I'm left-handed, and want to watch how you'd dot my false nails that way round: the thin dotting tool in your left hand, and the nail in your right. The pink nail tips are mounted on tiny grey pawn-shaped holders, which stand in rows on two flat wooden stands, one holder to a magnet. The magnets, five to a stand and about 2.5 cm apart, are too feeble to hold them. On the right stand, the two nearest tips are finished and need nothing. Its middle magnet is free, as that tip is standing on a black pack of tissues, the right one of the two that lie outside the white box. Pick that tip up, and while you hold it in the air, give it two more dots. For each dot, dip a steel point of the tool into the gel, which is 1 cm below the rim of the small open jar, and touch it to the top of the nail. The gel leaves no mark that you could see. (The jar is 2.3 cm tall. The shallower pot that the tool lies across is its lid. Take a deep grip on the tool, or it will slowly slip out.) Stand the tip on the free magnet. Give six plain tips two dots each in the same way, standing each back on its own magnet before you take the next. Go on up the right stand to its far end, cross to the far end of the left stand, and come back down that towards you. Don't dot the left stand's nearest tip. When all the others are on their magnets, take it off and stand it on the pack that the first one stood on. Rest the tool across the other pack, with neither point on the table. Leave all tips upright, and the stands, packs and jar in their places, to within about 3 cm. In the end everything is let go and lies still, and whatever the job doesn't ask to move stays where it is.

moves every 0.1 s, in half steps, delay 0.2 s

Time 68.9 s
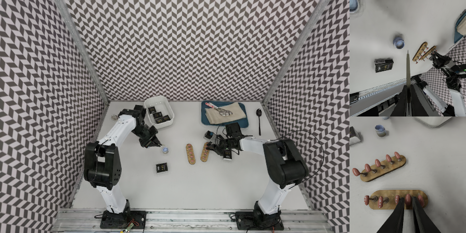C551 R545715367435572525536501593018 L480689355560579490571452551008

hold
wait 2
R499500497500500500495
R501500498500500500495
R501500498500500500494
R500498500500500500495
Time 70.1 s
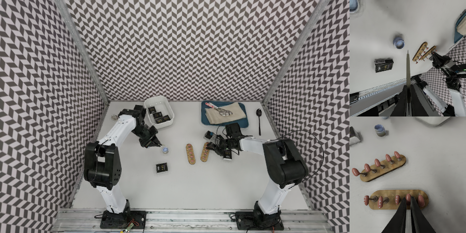C551 R545715367435572524536501593010 L480689355560579490571452551008

R499482502
R499470502506500502500
R499456502511500502500
R499442502512500503500
R499434502514500504500
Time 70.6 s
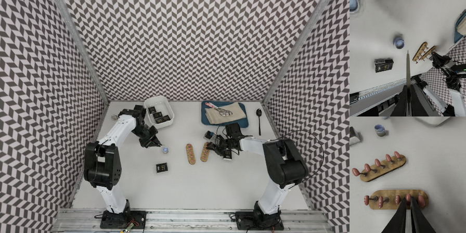C551 R545714367435572525536501593010 L480689355560579490571452551008

R485440497509496504500
R471448493505492503500
R435460486499482504500 L500508500
R406462486499474509500 L500514500497500501493
R378468484499468512500 L500524500493500500493
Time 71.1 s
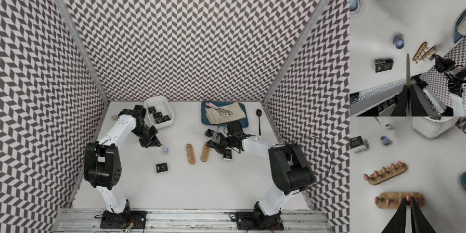C551 R542707366433570526533497594010 L480689355560579490571452551008

R367486479497464512500 L500532500489500502493
R365498475492464512500 L500542500486500503493
R367494477494464513500 L500552500483500503493
R378490481496468514500 L500550500483500503493
R388488484497470512500 L499548497484500502493
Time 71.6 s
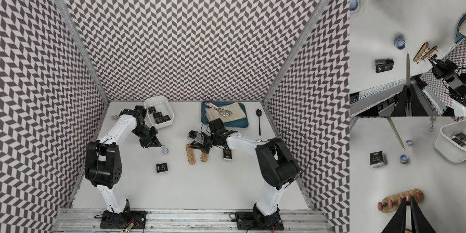C551 R515705361425565507509500600010 L480691355560579487572454553008

R417502488496478509500 L499542497486500503493
R437518490496482507500 L499536497489500502493
R466524494497490505500 L499534497489500502493
R480520501499494504500 L499534497489500502493
R487502506503496507500 L499532497490500501493
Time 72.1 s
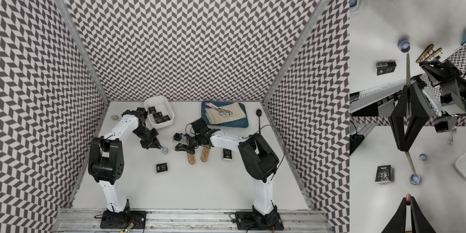C551 R499709358422562493494503600010 L480695355559579483572458555008

R488490507504498505500 L499528497492500502493
R489490505504498505500 L499524497492500502493
R492492504 L499522497493500500493
R492492504 L499522497494500501493
R492492504 L499522497494500501493
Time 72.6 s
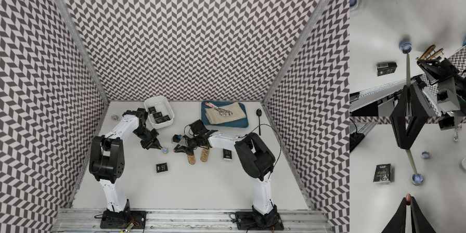C551 R498710358421561493494503600010 L480696355559579482572459556008

R492494504 L499520497494500501493
R493494503 L501516496
R493496503 L499510494
R496498502 L501504496
L499502497
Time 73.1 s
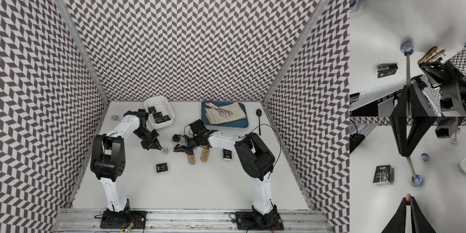C551 R498709359421560493493502600010 L480699355559578481572460557008

L499502497
L499502497
L499502497
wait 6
L499492497502500501493
L498482499506500499493
L499464497513500499493
L502446497518502498493
L511432495524504497493
L519420496528506494493
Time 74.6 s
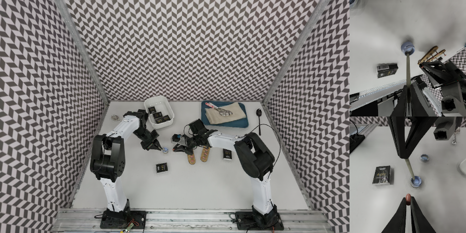C551 R497709359420560493493502600010 L480698354559579481572459556008

L532426488525512495493
L543436478522516495493
L544452477515516496493
L542462480512514496493
L530472487508510496493
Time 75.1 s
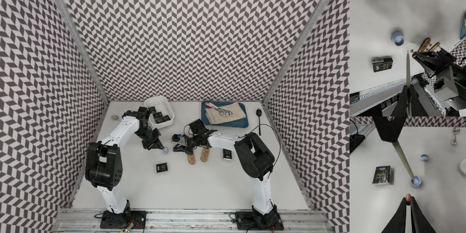C551 R497709359420560493493502600010 L486689351559579485575453546008

L524478492508508496493
L516480498507506497493
L512480501507504497493
L508480503507502497493
L507480504508502496493
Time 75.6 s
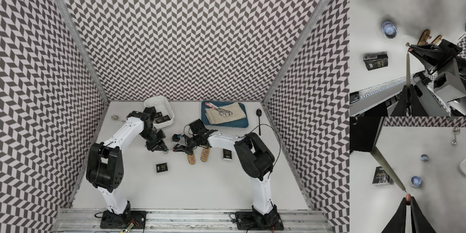C551 R497709359420560493493502600010 L489689349558579482577453542008

L507480504508502496493
L507480504508502496493
L507480504507502497493
L507480504507502497493
L506480506505500496493
L504484505505500496493
L502490504
L502496501
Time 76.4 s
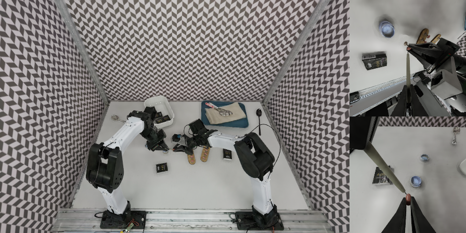C551 R497709359420560493493502600010 L490687349558579484577451541008

hold
hold
L502502501
L501506503
L501508503497500501493
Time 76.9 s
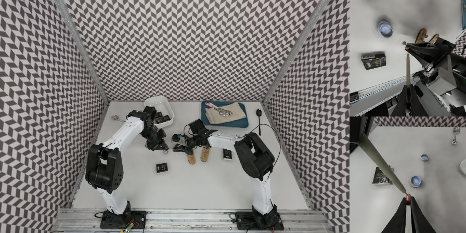C551 R497709359420560493493502600010 L490687349559579484577451541008

L501512503
L501514503
L499516502494500501493
L499516502
L499516502
L499516502
L499516502
L499516502
L500512500
L500506500
hold
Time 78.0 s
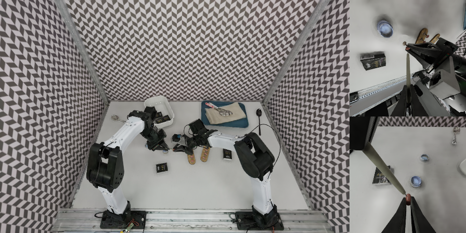C551 R497709359420560493493502600010 L490688349559579482577452542008

hold
L501494498504502501493
L505484496507502500493
L498478499508500498493
L491472503511496498493
L478476512510492499493
L465480520508486498493
L456492526504482501493
L454502530499482502493
L460510524496484502493
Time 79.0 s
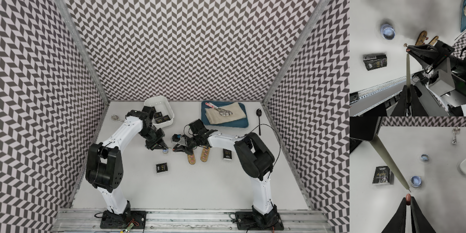C551 R497709359420560493493502600010 L486687352560579486575451545008

L465518520493486503493
L480526513491492503493
L491528506491496503493
L496530502491498503493
L497528501491498503493
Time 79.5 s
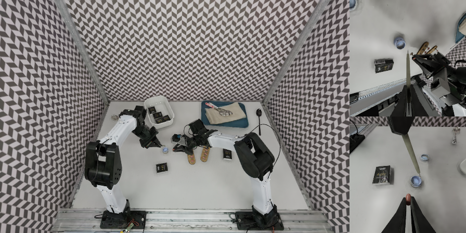C551 R497709359420560493493502600010 L481691355560579487571454553008

L497530501491498503493
L497530501489498502493
L496528499491498503493
L496524499492498502493
L496516499493498503493
